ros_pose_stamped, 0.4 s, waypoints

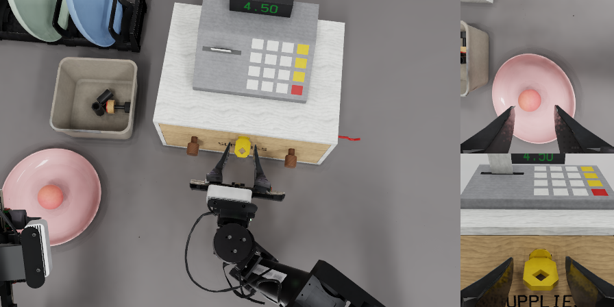R 393 -17 119, 100 -6 0, -6 -100 0, 46. L 215 302 201, 41 -17 -90, -91 -11 -40, 32. Camera 160 5 907, 28 0 -96, 6 -100 2
right_pose: {position: {x: 0.3934, y: -0.0170, z: 0.1192}, orientation: {x: 0.707, y: -0.021, z: 0.707, w: 0.022}}
right_gripper: {position: 0.0456}
left_pose: {position: {x: 0.2153, y: 0.3023, z: 0.2014}, orientation: {x: -0.712, y: 0.663, z: -0.214, w: 0.081}}
left_gripper: {position: 0.0322}

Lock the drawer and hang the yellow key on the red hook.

right_pose: {position: {x: 0.3939, y: -0.0165, z: 0.1179}, orientation: {x: 0.707, y: -0.019, z: 0.706, w: 0.022}}
right_gripper: {position: 0.0003}
left_pose: {position: {x: 0.2155, y: 0.3026, z: 0.2016}, orientation: {x: -0.712, y: 0.664, z: -0.214, w: 0.081}}
left_gripper: {position: 0.0319}
